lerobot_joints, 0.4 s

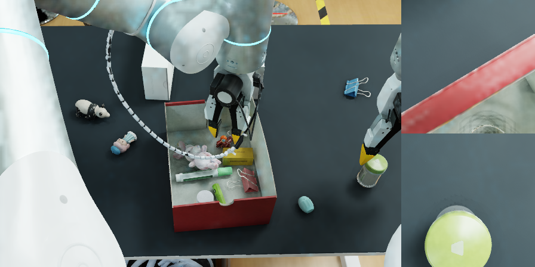R joints -122 74 -31 109 -66 45 109, 615 -333 104, 0 0 -100, 1 -100 0, 77. L joints 138 25 0 88 61 43 -115, 733 -25 25, 0 0 -100, -39 -92 0, 38. Camera 91 41 843, 62 -1 -78, 0 -100 1
{"right_j1.pos": -122.4, "right_j2.pos": 74.0, "right_j3.pos": -31.4, "right_j4.pos": 109.3, "right_j5.pos": -66.2, "right_j6.pos": 45.2, "right_j7.pos": 109.3, "right_grip.pos": 55, "left_j1.pos": 138.0, "left_j2.pos": 25.4, "left_j3.pos": -0.3, "left_j4.pos": 88.4, "left_j5.pos": 61.5, "left_j6.pos": 43.0, "left_j7.pos": -115.5, "left_grip.pos": 27}

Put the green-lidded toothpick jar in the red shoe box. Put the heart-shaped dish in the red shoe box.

{"right_j1.pos": -122.3, "right_j2.pos": 74.0, "right_j3.pos": -31.4, "right_j4.pos": 109.3, "right_j5.pos": -66.3, "right_j6.pos": 45.2, "right_j7.pos": 109.2, "right_grip.pos": 55, "left_j1.pos": 137.1, "left_j2.pos": 30.1, "left_j3.pos": -3.4, "left_j4.pos": 91.3, "left_j5.pos": 62.0, "left_j6.pos": 38.5, "left_j7.pos": -115.9, "left_grip.pos": 28}
